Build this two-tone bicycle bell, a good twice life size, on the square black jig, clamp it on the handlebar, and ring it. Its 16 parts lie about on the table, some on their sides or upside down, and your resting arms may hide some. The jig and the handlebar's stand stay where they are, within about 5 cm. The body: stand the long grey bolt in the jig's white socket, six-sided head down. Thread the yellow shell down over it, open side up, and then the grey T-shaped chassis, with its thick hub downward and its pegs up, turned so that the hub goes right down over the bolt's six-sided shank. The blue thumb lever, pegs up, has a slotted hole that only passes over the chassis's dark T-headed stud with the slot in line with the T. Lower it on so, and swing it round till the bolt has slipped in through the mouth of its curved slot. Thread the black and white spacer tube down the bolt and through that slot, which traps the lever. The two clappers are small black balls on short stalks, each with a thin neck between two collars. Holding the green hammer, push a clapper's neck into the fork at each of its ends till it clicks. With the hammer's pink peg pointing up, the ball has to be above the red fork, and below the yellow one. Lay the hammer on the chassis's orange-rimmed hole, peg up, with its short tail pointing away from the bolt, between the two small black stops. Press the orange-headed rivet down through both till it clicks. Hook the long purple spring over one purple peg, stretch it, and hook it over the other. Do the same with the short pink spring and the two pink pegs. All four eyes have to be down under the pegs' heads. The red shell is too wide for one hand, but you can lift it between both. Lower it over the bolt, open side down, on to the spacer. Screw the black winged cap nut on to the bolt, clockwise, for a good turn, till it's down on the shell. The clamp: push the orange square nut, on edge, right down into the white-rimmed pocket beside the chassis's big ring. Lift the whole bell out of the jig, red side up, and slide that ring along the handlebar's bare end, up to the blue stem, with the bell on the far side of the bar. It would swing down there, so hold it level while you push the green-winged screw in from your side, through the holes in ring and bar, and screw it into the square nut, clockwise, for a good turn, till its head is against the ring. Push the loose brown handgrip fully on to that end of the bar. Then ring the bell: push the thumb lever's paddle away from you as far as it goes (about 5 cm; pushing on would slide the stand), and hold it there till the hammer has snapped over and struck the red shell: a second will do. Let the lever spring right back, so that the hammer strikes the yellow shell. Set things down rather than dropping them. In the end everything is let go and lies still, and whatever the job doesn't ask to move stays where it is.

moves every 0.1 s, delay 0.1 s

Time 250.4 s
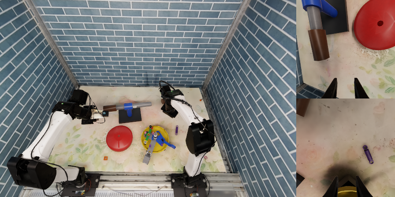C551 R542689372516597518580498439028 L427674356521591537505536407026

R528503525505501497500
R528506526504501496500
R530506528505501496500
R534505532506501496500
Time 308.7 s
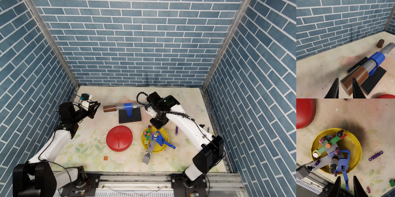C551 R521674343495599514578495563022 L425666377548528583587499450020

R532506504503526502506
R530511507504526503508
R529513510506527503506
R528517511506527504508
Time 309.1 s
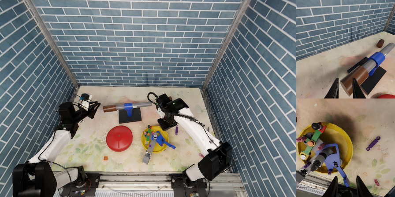C551 R532678342498599514592496540032 L425666377548528583587499450020

R528520513507527504506
R526525514507525504506
R525528514508524503500
R517520514508518503500
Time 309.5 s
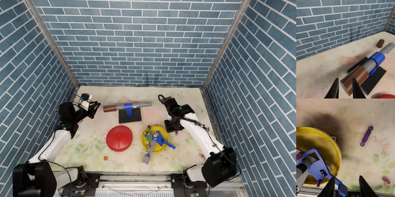C551 R542688343501599516599497515040 L425666377548528583587499450020

R515522515508517503500
R515524517509516503500
R517529515507517502500
R512519514507512502500
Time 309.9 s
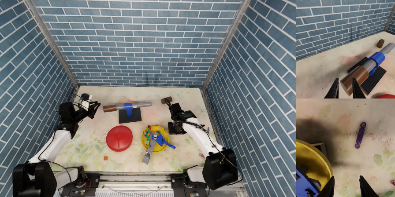C551 R548698343502598518600498498040 L425666377548528583587499450020

R509514515507510502500
R508513515507509501500
R509515512506509501500
R509513511505508501500
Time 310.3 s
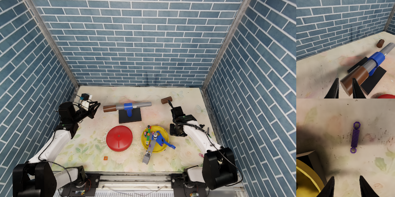C551 R550704344503598521599499490040 L425666377548528583587499450020

R508510511504507500500
R507508510504506500500
R506508509503505500500
R507509507502505500500
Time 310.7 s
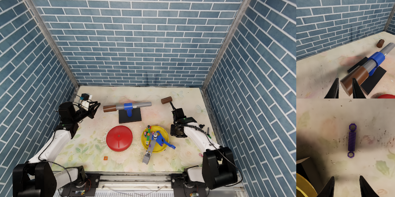C551 R551707345503597524599501484040 L425666377548528583587499450020

R507509507502505500500
R506510506501505499500
R505507506501503499500
R504505506
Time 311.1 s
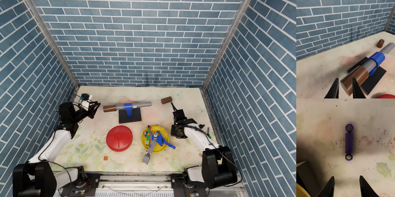C551 R552709346503597525598502481040 L425666377548528583587499450020

R504502505
R504502504
R504502504
R504502504
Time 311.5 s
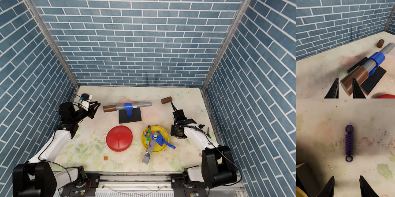C551 R553710346503597525598502480040 L425666377548528583587499450020

R503502503
R502501502
R501499502
hold
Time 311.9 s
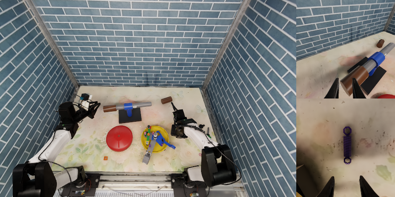C551 R553710347505597525598501479040 L425666377548528583587499450020

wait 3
R500507503
R501513505500501499500
R502517506
R502517505
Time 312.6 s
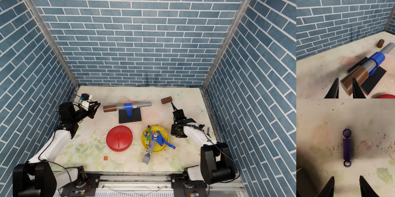C551 R554712348505597525598500479040 L425666377548528583587499450020

R502514503
R501509503
R501509502
R500510501
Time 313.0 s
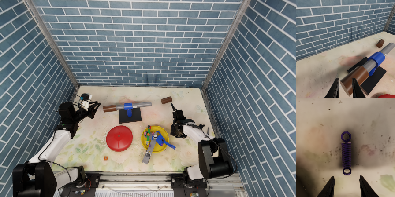C551 R554716350506597525597500478040 L425666377548528583587499450020

R501512500
R501512499
R501509500
R500506499
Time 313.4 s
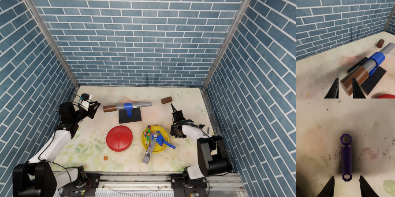C551 R554719350506597525597500477040 L425666377548528583587499450020

R500504498
R500503497
R500504496
R500504496
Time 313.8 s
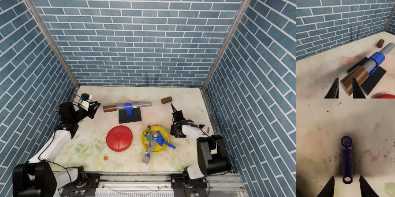C551 R554719351506596526597500477040 L425666377548528583587499450020

R500503497
hold
hold
hold
R500501499499499499460
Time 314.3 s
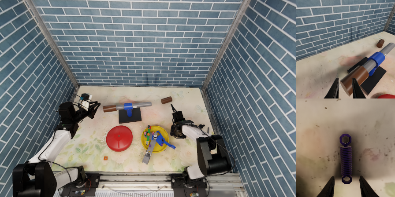C551 R554720350506597525597500477040 L425666377548528583587499450020

R500501499499500499460
R500500499500500499484
R501500499500500499487
R501500499500500500487
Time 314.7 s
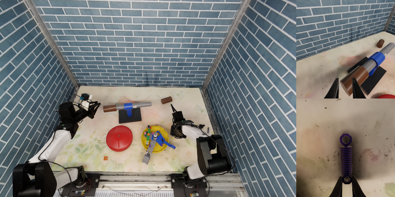C551 R555720350506597525597499478015 L425666377548528583587499450020

R501500499500500500487
R500490499
R500481499
R500472500
R499463502
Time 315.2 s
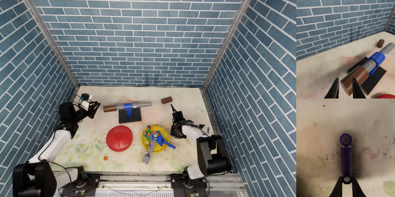C551 R555719349507597523597498478015 L425666377548528583587499450020

R499468505
R499478503
R500488500
R500490501
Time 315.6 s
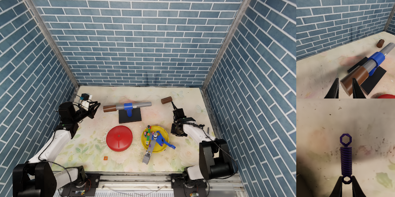C551 R555713350507597524597499478015 L425666377548528583587499450020

R499489504
R499489505
R499489505
R499492505
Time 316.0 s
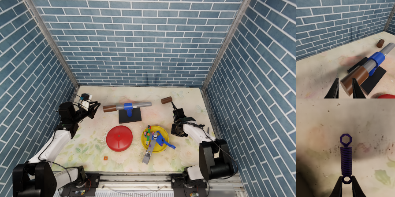C551 R555712349507597523598498478015 L425666377548528583587499450020

R499496502
hold
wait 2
R495477496499493500490
R491453492498485499490
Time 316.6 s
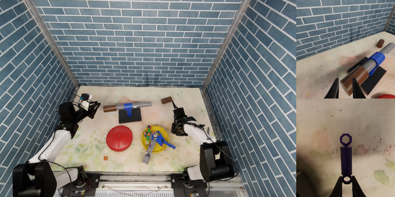C551 R555710350507597525598499478015 L425666377548528583587499450020

R487433490498479499490
R483429483497475499490
R482442474492472498490
R483454468488471497490
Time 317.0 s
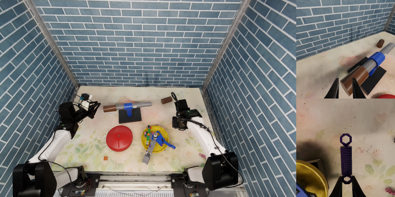C551 R552687352504595532600498496015 L425666377548528583587499450020

R483465468488470496490
R482470469488470497490
R482477471489470497490
R481481474489470497490
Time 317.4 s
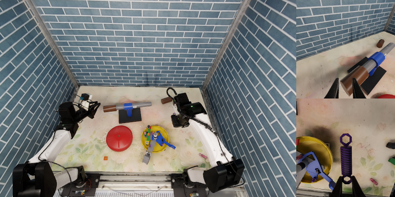C551 R547671346499596529597494524015 L425666377548528583587499450020

R481487476489470497490
R480490478489470497490
R480494478491470498490
R480496479493470499490
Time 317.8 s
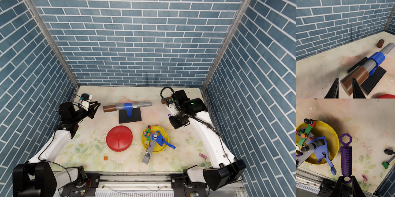C551 R542664341495597523586492551015 L425666377548528583587499450020

R480501480494470499490
R479502481496470500490
R478505483497470500490
R478507483497470501490
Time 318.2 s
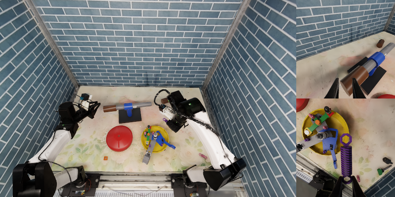C551 R537662336492598519567491573015 L425666377548528583587499450020

R480512482494470500490
R480518481492470498490
R480527481490471497490
R479534481489471497490
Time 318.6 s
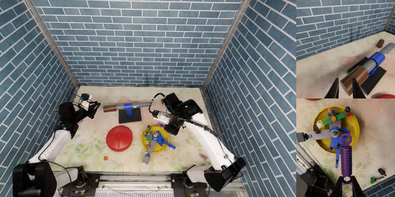C551 R532664332490598515543491590015 L425666377548528583587499450020

R480544483490473497490
R480546487492475498490
R481543490493478500490
R483535493495482502490
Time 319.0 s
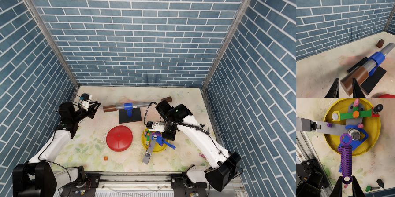C551 R528675327493600505518496598015 L425666377548528583587499450020

R484531494496486502490
R485528494496488502490
R487525494496490502490
R489521494496492502490
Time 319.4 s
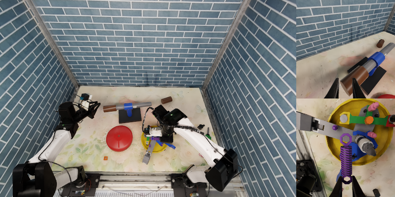C551 R525683326492600504504497600015 L425666377548528583587499450020

R490520493495493502490
R491519492495494501490
R491519491494494501490
R492519491494494501490
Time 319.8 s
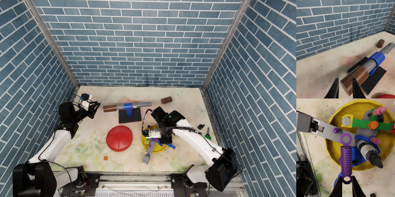C551 R524685326492600504499496600015 L425666377548528583587499450020

R492518491494495501490
R494516491494496500490
R494513492494497500490
R495512492494498500490
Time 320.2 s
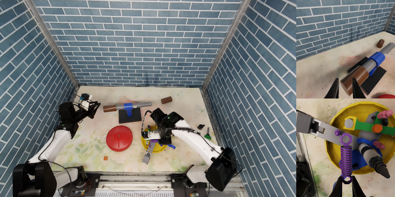C551 R523687326492600504496496600015 L425666377548528583587499450020

R496511492494499500490
R496511491494499500490
R496511491494499500490
R497509492494499500490
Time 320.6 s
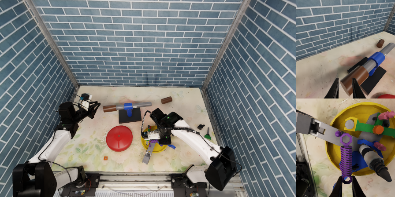C551 R523688326492600502495497600015 L425666377548528583587499450020

R498506495496500501490
R498502497
hold
hold
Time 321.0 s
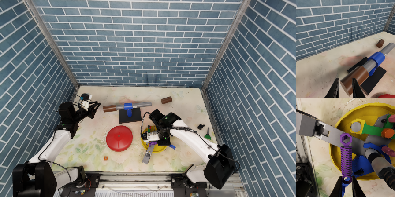C551 R522691324491600498494502600015 L425666377548528583587499450020

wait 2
R501501500501499500490
R501502499
R502503499501498499490
R501502499502497499490
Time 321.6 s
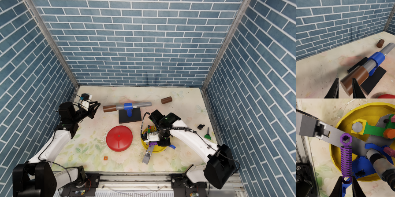C551 R522692324491600497494502600015 L425666377548528583587499450020

R501501500502497499490
R501500501502497500490
R502499502
R502498502
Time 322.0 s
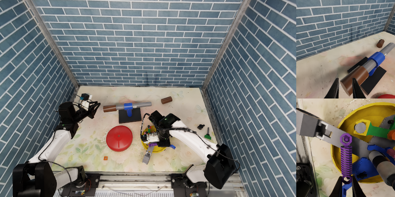C551 R522692323492600497492503600015 L425666377548528583587499450020

R502498502
R502498502
R502498502
R502498501
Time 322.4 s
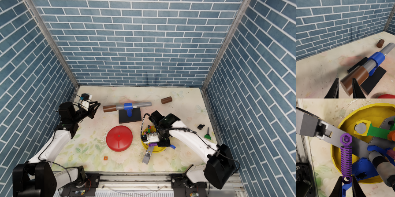C551 R522692323491600497491502600015 L425666377548528583587499450020

R502498501
R502499501
hold
hold
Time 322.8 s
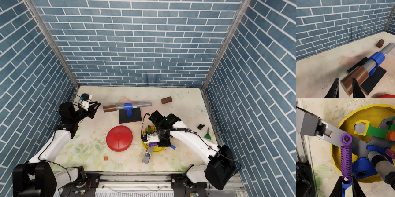C551 R522692323491600498491501600015 L425666377548528583587499450020

hold
hold
R500503500
R501505500
R500507500
